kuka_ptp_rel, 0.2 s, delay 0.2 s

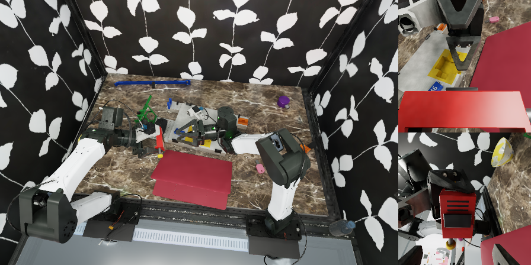R joints 36 108 53 50 -68 75, 256 72 200, -24 97 -2, 17 2 -99, 72. L joints -5 60 42 -36 50 60, 234 154 188, 31 -80 -52, -95 -24 -19, 78. Camera -175 -28 909, 54 4 -84, 9 -100 2

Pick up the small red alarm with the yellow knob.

R: PTP_REL {A1 2.50, A2 1.11, A3 1.42, A4 0.13, A5 2.41, A6 0.45}
R: GRIP(72.4)
L: PTP_REL {A1 0.00, A2 0.07, A3 0.00, A4 0.08, A5 0.00, A6 0.00}
L: GRIP(36.4)
